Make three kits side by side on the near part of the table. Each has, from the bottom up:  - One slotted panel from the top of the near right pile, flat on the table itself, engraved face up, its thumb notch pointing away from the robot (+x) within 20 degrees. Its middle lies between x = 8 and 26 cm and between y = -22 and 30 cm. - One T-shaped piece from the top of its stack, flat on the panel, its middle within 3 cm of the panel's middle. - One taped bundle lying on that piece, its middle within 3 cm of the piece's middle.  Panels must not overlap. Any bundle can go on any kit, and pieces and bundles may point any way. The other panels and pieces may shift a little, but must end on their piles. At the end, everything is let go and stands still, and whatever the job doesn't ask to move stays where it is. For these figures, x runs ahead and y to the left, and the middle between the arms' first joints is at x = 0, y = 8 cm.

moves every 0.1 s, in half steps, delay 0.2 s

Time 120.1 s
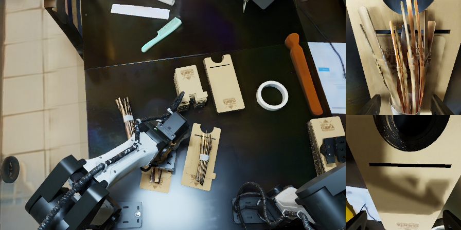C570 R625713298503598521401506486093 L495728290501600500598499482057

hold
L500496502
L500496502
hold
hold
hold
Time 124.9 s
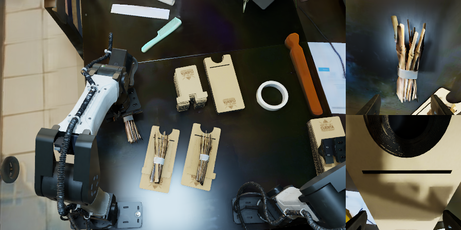C570 R624717297499598519401502486093 L469715323500600500594500533057

R505492503 L501498504
R505492503 L503498504
R505492503 L503498504
R505492503 L503496506
R505492503 L503496506
R505492503 L505496505
R507490503 L505496505
R505492503 L505496505
R505492503 L505496505
R505492503 L505496505
R505492503 L503496506
R505492503 L503496506
R505492503 L503496506
R505492503 L501496506
R505492503 L501496506
R505492503 L503496506
R505492503 L501494506
R505492503 L501496506
R505492503 L503496506
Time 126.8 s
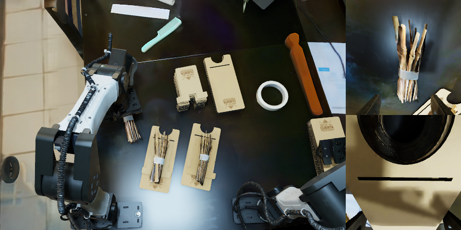C570 R623717297499598518401502486093 L468716323500600500594500534057

R504494501 L503494506
R502496500 L501496506
L501496506
L501494506
L501496506
L501494506
L501496506
L501496506
L503496506
L501496506
L501494506
L501494506
L503494506
L501496506
L501494506
L501494506
L503496506
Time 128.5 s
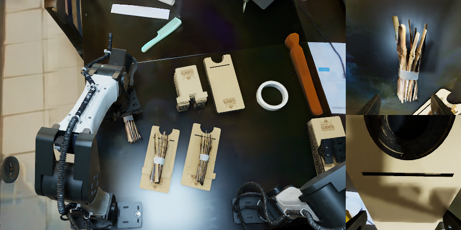C570 R624716297500598519401503486093 L468716323500600500594500534057

L503496506
L501494506
R498500498498500500490 L501494506
R498500500498500500490 L501494506
R500500500500500500493 L503494506
R500500500500500500494 L503496506
R500500500500500500494 L501496504
R500500500500500500504 L501496504
L501496504
L503496504
L503496504
L503496504
L503496504
L501496504
L501496504
L501496504
L502496502
L500496502
L500498502
hold
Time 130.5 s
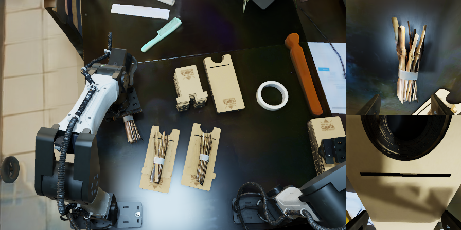C570 R624716297500598519401502486089 L468715323500600500594500534057

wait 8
R500492500
R500484500
R500470500
R500460500
R492444501500492500500
R482434503498484502500
R455444510496454503500
R428462517495428505500
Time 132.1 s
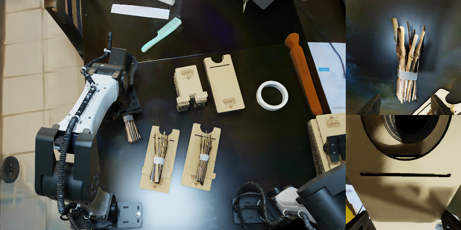C570 R625705298502598520402506482089 L468715323500600500594500534057

R406486517493406505500
R401496514493398505500
R405502513497396505500
R406506511499394504500
R407510504499394504500
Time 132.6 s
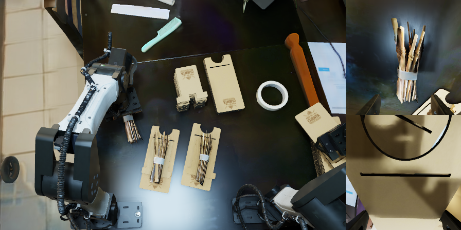C570 R610701303492599515424504436089 L468715323500600500594500534057

R404516499497392505500
R403522491495392505500
R404524485495392505500
R409524478494394503500
R414524475494394503500
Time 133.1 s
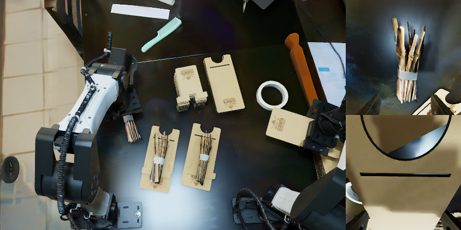C570 R592701305485599507482505402089 L468715323500600500594500534057

R417524470494394501500
R421526467492394501500
R426528462494396499500
R432528461493396497500
R438532458493396497500
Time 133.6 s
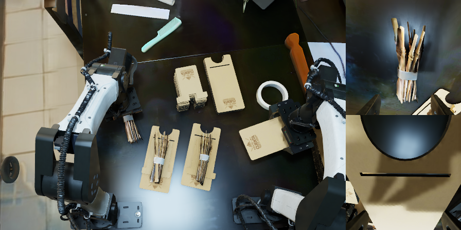C570 R574703303483598497549506413089 L468715323500600500594500534057

R440536460493396497500
R446556457495396495500
R448570459497396494500
R467592473499424496500
R485602495504450497500
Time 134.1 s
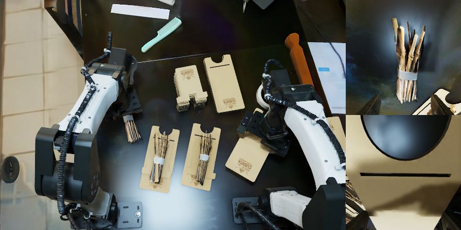C570 R560710293491598483595503470089 L468715323500600500594500534057

R497594509504476497500
R502582514504488497500
R501560516506494499500
R502550512506496499500
R503538506
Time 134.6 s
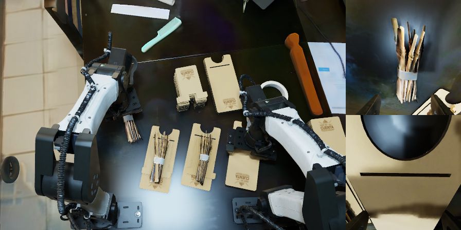C570 R558722292494598483599503484089 L468715323500600500594500534057

R504530501
R506526497
R505526495
R507526493495498497500
R506524491495498497500
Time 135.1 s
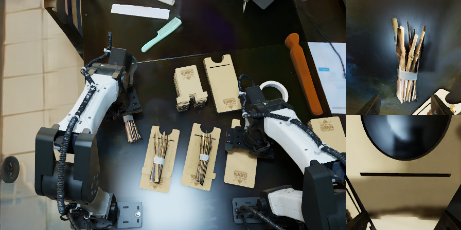C570 R558724294493599486599505485089 L468715323500600500594500534057

R506524491495498495500
R506524491495500495500
R506524491495500497500
R506524491
R506524491495500497500
R504524491495500497500
R504524491495500497500
R505520493
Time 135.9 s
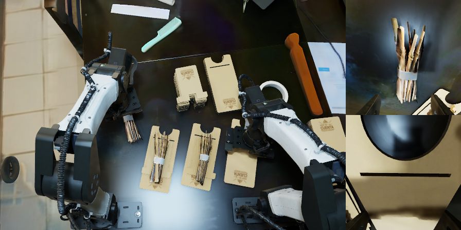C570 R558724294493599485599505485089 L468715323500600500594500534057

R506516497
R505514495
R505514495
R503514493
R503514493
R505514493
R505514495
R505514495
R505514493
R505514493
R505522493
R505528493
R505532493
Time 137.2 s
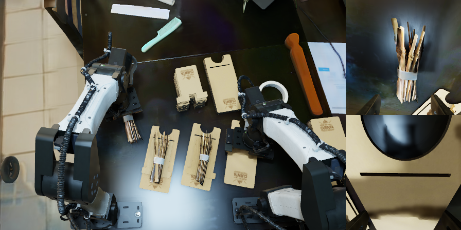C570 R558725294493599485599504485089 L468715323500600500594500534057

R505532493
R503528495
R504526497
R504520497
R506518497
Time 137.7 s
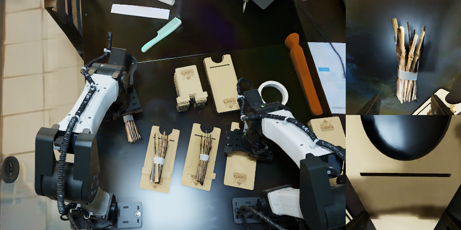C570 R558728293493599484599504485089 L468715323500600500594500534057

R505516495497500496514
R505516495497500496505
R505516493
R505514495
R505514493
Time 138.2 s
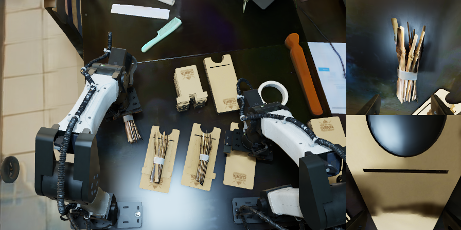C570 R558729293494599485599504485093 L468715323500600500594500534057

R505514493
R505514493
R505514493
R505514493
R505512495
R504510497
R504510497
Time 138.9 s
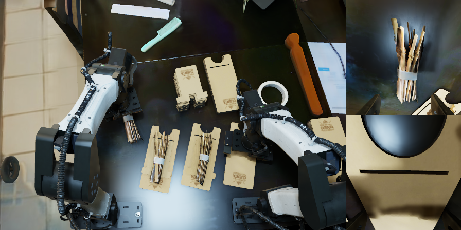C570 R559729293494599484599504485093 L468715323500600500594500534057

R504510497
R504510497
R504510497
R504510497
R504510497
R504510497
R504510497
R504510497
R504502497
R502496500
R502484500
R502472502
R502446502
R501422504
R489388528504494499500
R480368544506490499500
R460372572508482499500
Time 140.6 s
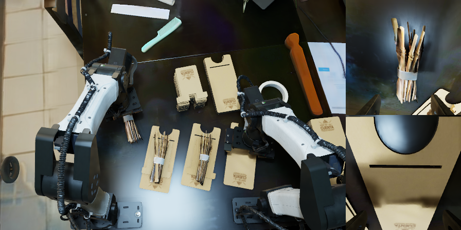C570 R558722296494599485599503485093 L468715323500600500594500534057

R448386585508478497500
R437414591505474493500
R430430596505472493500
R418440596509472494490
R410442599513472496490
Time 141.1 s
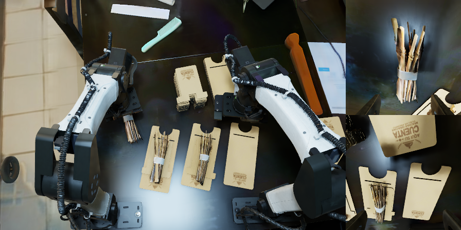C570 R546701318495600497600505499093 L468715323500600500594500534057

R399458595513472496494
R395472592515470495500
R411506573511476496500
R431534555507482495500
R462546535503490495500
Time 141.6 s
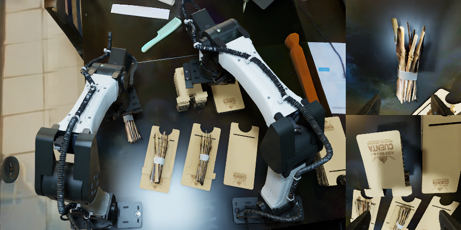C570 R524695340495600508598503518084 L468715323500600500594500534057

R475544533506494499500
R483530529509496503500
R486522525509498503500
R491518518506498501500
R492514514
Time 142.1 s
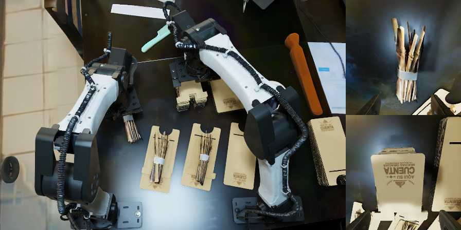C570 R520703343497600508598501522084 L468715323500600500594500534057

R494512509
R495510507
R495510507
R495510507
R495508507
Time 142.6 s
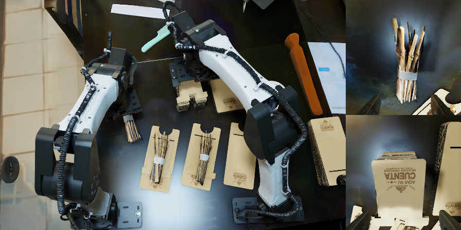C570 R520704344497600509598501522084 L468715323500600500594500534057

R495508507
R495508507
R495508507
R495508507
R495508507
R495508507
R495508505
R496506503
R496502501
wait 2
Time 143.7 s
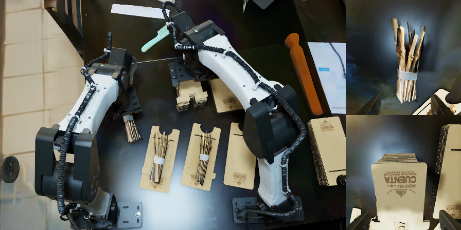C570 R519705345497600509598501522084 L468715323500600500594500534057

R498510498
R496518499
R495522497
R496522499
R494516501
R496514501
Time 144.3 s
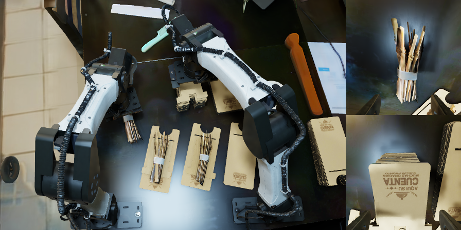C570 R519708344498600509597500523084 L468715323500600500594500534057

R496508503
R498504500
hold
hold
hold
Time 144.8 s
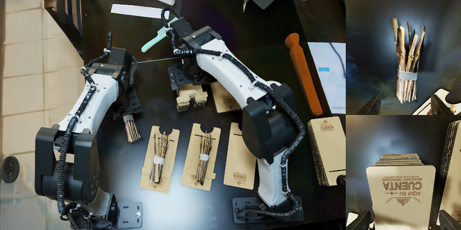C570 R519710344497600509597500523084 L468715323500600500594500534057

hold
R498500500500500502476
R500500500500500502476
R500500500500500500487
R500500500500500500495
R500500500500500500495
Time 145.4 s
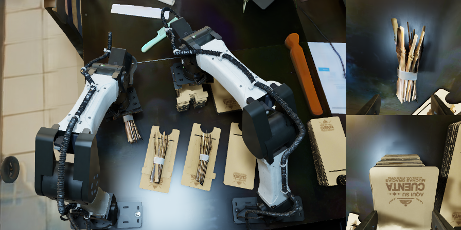C570 R519710344497600509597501523065 L468715323500600500594500534057

R500500500500500500495
R500500500500500500505
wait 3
R500492500
R500484500
R500468500
R500454500
R500428500
R501410496
R530412462496508499500
R558424425493514497500
R587456387491520496500
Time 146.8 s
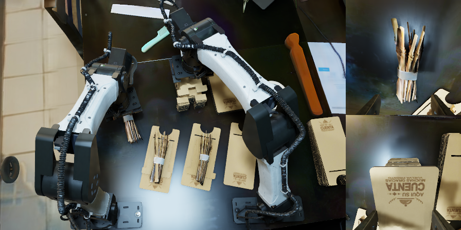C570 R517699347495599513597502523065 L468715323500600500594500534057

R599460374498528498500
R602470376505532503500
R598486387511534506500
R597500395513538506500
R598506399513538506500
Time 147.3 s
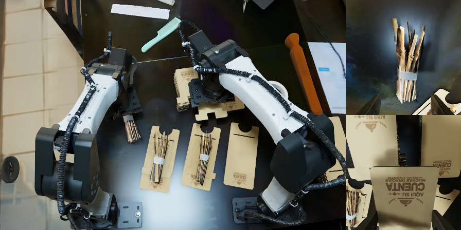C570 R537700317501600504599498511065 L468715323500600500594500534057

R592516404515538505500
R592528404513538506500
R577560419513534506500
R562588438511528504500
R532590472511520504500
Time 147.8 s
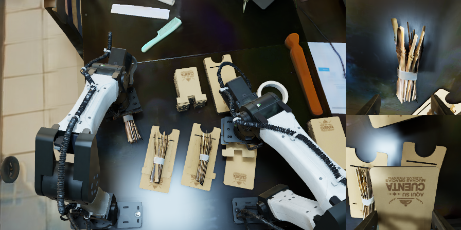C570 R554707295502600507600498494065 L468715323500600500594499534057

R509580504513514506500
R493550528518510509500
R492536532518508507500
R493522528513508506500
R496514523511508504500
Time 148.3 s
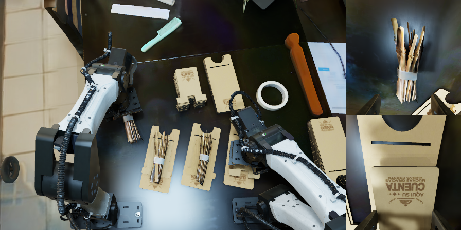C570 R559725289503600507599498489065 L468715323500600500594499534057

R497504519509508504500
R501500514507508503500
R502496510505508503500
R503496508505508503500
R503496506504508501500
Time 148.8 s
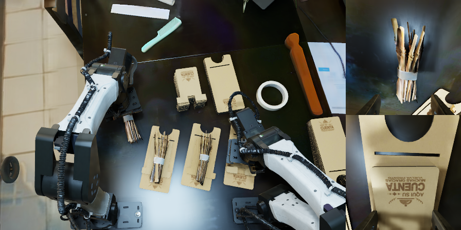C570 R558727291502600510599500488065 L468715323500600500594499534057

R503496506504508501500
R503494506502508502500
R503494506502506502500
R503494504502506502500
R501494504502506502500
R501494504502506502500
R503494504502506502500
R503494506502506502500
R501500508504508501500
R502506510504508501500
R504508509505508503500
R504508509505508503500
R504502509505508503500
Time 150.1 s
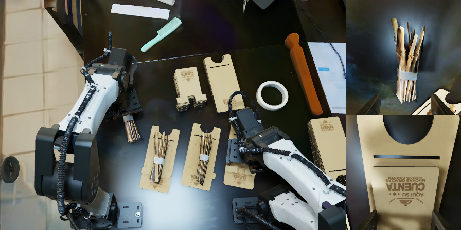C570 R558729291502599510599499487065 L468715323500600500594499534057

R502498510505506503500
R499498508502506502525
R499498508502506502525
R499496506503506504516
R497498507503506504500
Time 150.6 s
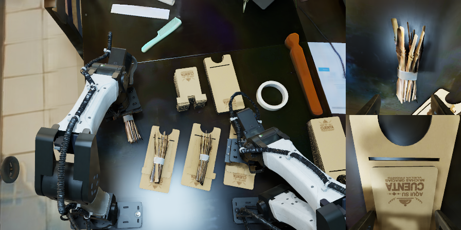C570 R559729292503599511599499486089 L468715323500600500594499534057

R497498507503506504500
R497498505503506504500
R497498507503506504500
R497498505503506504500
R499498506503506504500
R497498507503506504500
R497498507503506504500
R497498505503506504500
R497498505503506504500
R499498506503506504500
R499498506503506504500
R499498506503506504500
R497498505503506504500
R497498505503506504500
R497498505503506504500
R497492507503506504500 L502508500
R497486509503506504500 L502516500500502500500
R496474509503506504500 L502530500
R496464511503504504500 L503544495
R494442513503504506500 L503562491498504500500
R496424511503504504500 L503572491496506501500
R511396514501506504500 L505572493496506501500
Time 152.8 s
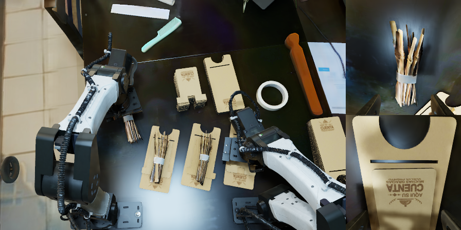C570 R558726294502599512599500486089 L468719323501600502594499534057

R527376515498506502500 L505566495496506501500
R564376527494508501500 L506554497498506500500
R587386533492506501500 L505546495498506500500
R613408528490502502500 L505538493496506501500
R618424523488496502500 L504532489494506501500
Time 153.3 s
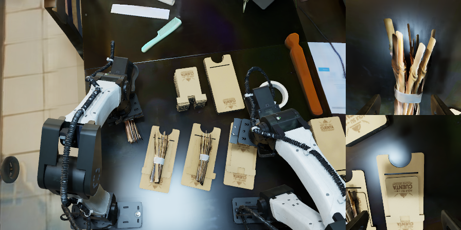C570 R566707304503598517597501475089 L468726324501600503594499533057

R622434511491492504500 L502528487494504501500
R621434507495488505500 L501526486492504501500
R609440495497488505500 L503526483492504501500
R595444487499486506500 L503526483492504501500
R564456482499484506500 L503526483492504501500
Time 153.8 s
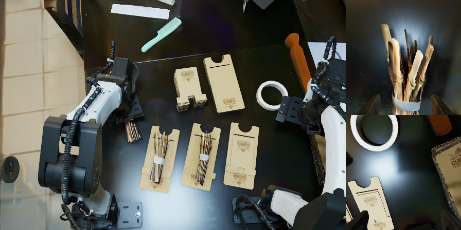C570 R596695310507599513594498466089 L469727324501600504594498533057

R544464482499486506500 L501526484492504501500
R522470486499486506500 L501526484492504501500
R514474489501490508500 L503526481492504501500
R504476491503492508500 L503526481492504501500
R497478494503494508500 L503526481492504501500
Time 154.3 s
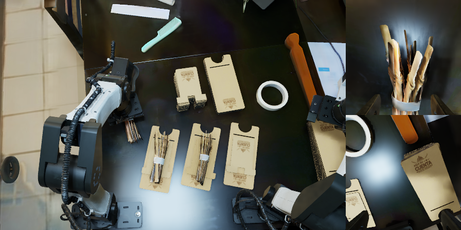C570 R608691307507599512595497469089 L469727325501600504594498533057

R489480498503494508500 L501524484492504501500
R489480498503496506500 L503524483492504501500
R489480498503496506500 L501520486492504501500
R489480498503498506500 L502518487494504501500
R489480498503498506500 L502516487494504501500
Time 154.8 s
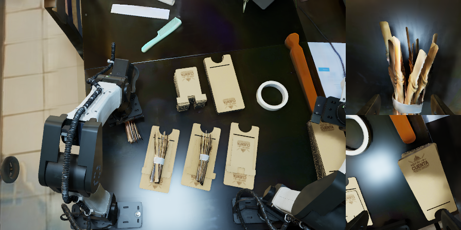C570 R609691307507599512595497470089 L468728324501600503595498533057

R489480498503498506500 L502516489494504501500
R490480500503498506500 L502516489494502501500
R490480500503498506500 L502516487494502501500
R492484499503498506500 L502516489494502501500
R491488497503498506500 L502516489494502501500
R491488497503498506500 L502516489494502501500
R494488499 L502516489494502499500
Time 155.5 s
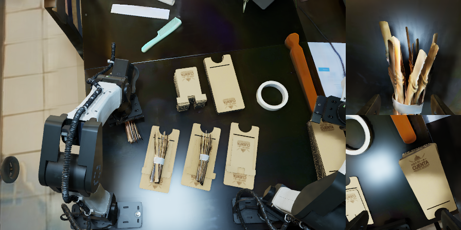C570 R609690307506599512596498471089 L468728324501600503595498532057

R494488499 L502516489494502499500
R494488499 L502514489
R493488497 L503510491
R496488499 L503510491
R494488499 L501510492
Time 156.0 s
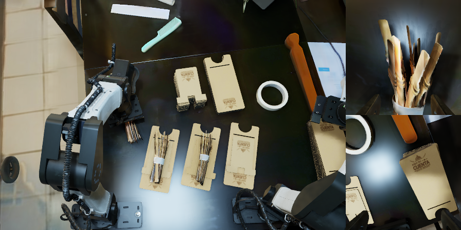C570 R608690307505599512596498471089 L468729323501600502595499532057

R494488499 L501510492
R496488499 L501510492
R496488499 L503510491
R496488499 L503510491
R496488499 L501508492
R494488499 L501508494
R496490499 L501506494
R495494497 L501506494
R495496497 L501506494
R498496498 L503506493
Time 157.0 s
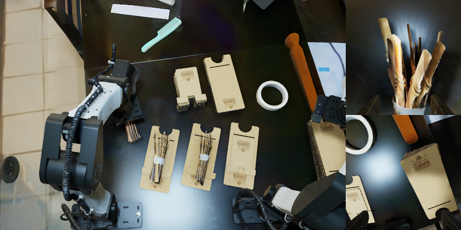C570 R608689307504599513596500471089 L468729323500600501595499532057

R498496498 L501506494
R498496498 L501506496
R498496498 L501506496
R498496498 L501506496
R498496498 L501504496
R498496500 L501504496
R498496500 L501504496
R500496500 L501504496
L501504496
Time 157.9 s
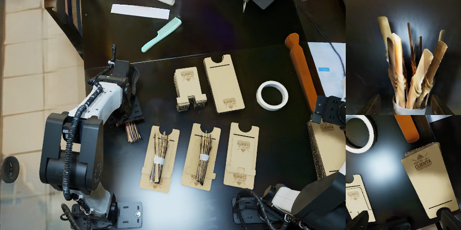C570 R608689306503599513596501471089 L468729323500600500595499532057

R500496500 L501504496
L502504498
hold
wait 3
L502500500500502500460
L502500500500502500460
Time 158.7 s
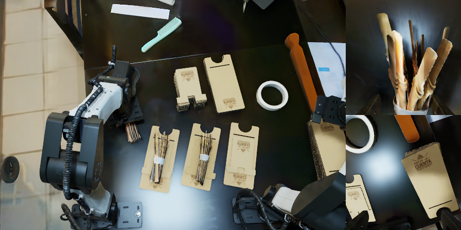C570 R608689306503599513596501471089 L468730322500600500595500532057

L502500500500500500476
L502500500500500500480
L500500500500500500480
L500500500500500500480
hold
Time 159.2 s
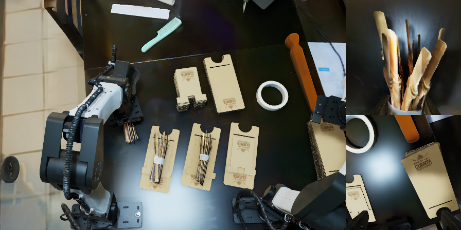C570 R608689306503599513596501471089 L468730323501600500595499531037

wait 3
L502492500
L502482500
L500468502
L500452502
L502420502
L503388504
L507348505
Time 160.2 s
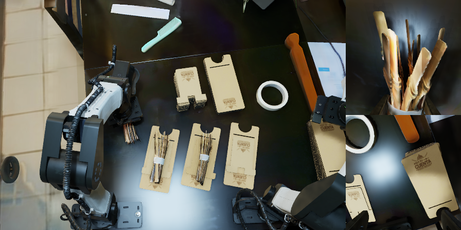C570 R608688306503599513596501471089 L468727323500600499595500531037

L512322498504502499490
L562346481500510500490
L609380462496518501490
L646428443492522501490
L652454442492518501490
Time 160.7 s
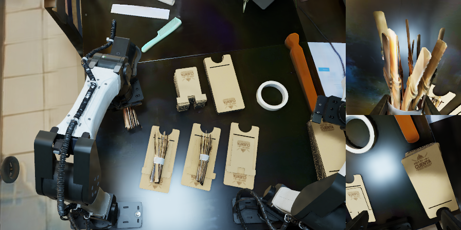C570 R608688306503599513596501471089 L478704327502600505597497523037

L647470449494512501490
L646478455496508501490
L648480451498508498490
L647476449500508498490
L646474441500508498490
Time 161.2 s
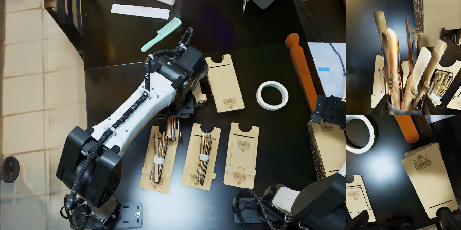C570 R608688306503599513596501471089 L513701317503600503600497501037

L643476438500508498490
L638486431498508500490
L633494425496508503490
L615530428497506505490
L598562434497504507490
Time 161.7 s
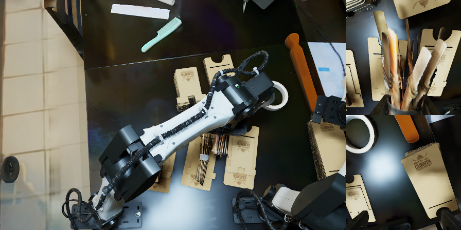C570 R608688306503599513596501471089 L549701302507600503598494484037

L553590458496498509490
L534598488499494504490
L521578506502490498490
L511562514504490497490
L511542514503490495490
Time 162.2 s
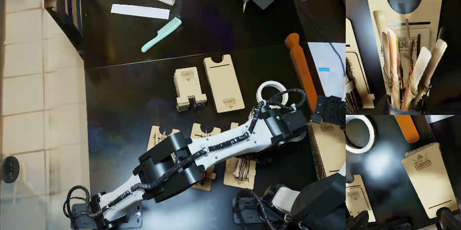C570 R608688306503599513596501471089 L558720293500600498598500479037

L511530514503492495490
L508516513504492497490
L506508513504492497490
L502504512502492500490
L500502510502492500490
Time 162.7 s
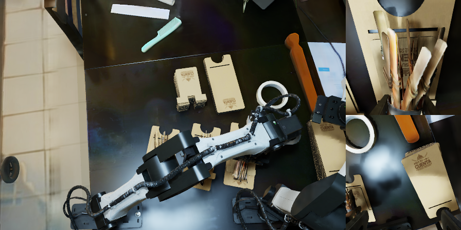C570 R608688306503599513596501471089 L559724293501600498598498479037

L497502509502492502490
L497500509502492502490
L497502509502492502490
L497502509502492502490
L497500509502492502490
L497502509502492502490
L497500509502492502490
L497500509502492502490
L497502509502492502490
L498508511502492502490
L496514511502492502490
L496518511500492502490
L494520511500492502490
L496518513502492502490
